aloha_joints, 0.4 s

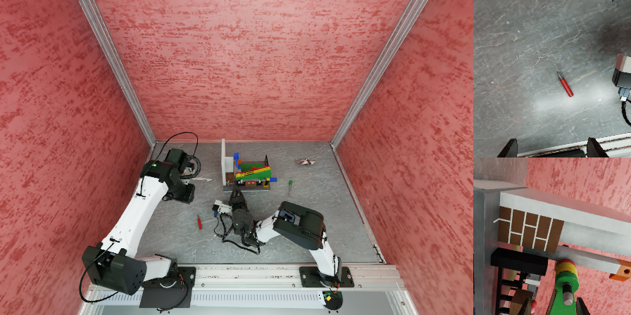R joints 65 123 51 70 61 -102, 324 44 126, 100 8 -2, 0 25 97, 37. L joints -13 75 78 -81 0 2, 237 248 216, 20 -5 -98, -26 -97 -1, 54. Camera -126 56 892, 64 -1 -77, 0 -100 1
[-0.230, 1.313, 1.369, -1.418, 0.004, 0.032, 0.57, 1.138, 2.143, 0.893, 1.214, 1.060, -1.787, 0.39]

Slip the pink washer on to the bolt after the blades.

[-0.230, 1.313, 1.369, -1.418, 0.004, 0.032, 0.58, 1.143, 1.876, 0.898, 0.682, 1.004, -1.638, 0.38]
